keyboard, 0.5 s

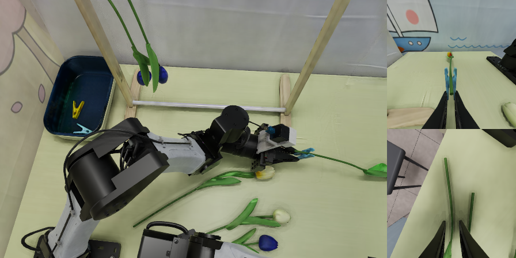R -65 689 -42, -23 97 -10, -39 0 92, 25. L 193 647 186, 96 20 -17, -17 -2 -98, 14. Camera 715, -6 93 37, 100 6 0

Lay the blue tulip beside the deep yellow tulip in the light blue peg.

R> d1 f10 L> x6
